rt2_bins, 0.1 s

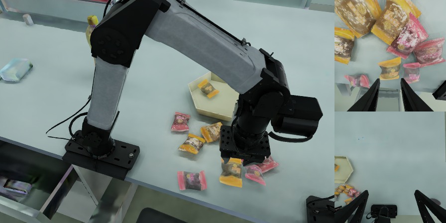R 271 -353 307, 45 1 -89, 2 -100 0, 95. L 51 -35 57, 0 1 -100, 15 -99 -1, 44. Camera -279 25 551, 64 22 -73, 32 -95 -1

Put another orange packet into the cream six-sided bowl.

0 128 128 128 128 128 128 0 128 127 124 128 128 128 136
